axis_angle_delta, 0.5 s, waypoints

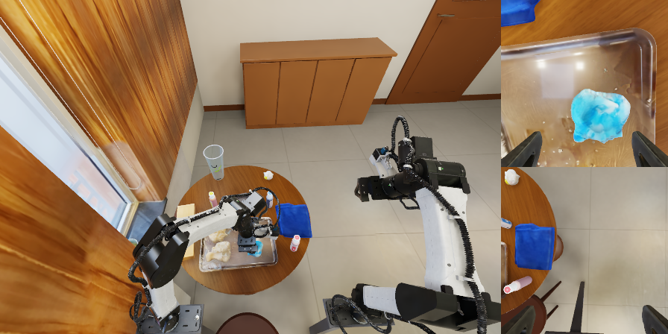R 272 -351 311, 46 2 -89, 3 -100 -1, 94. L 233 27 62, -3 -22 -97, -100 9 1, 81. Camera -100 26 871, 66 0 -75, -3 -100 -3

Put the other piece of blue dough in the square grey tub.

right position: 0.0 0.0 0.0
left position: -1.4 -0.5 0.1; rotation: -0.40 -0.13 -0.91 4.1; gripper: 8.2
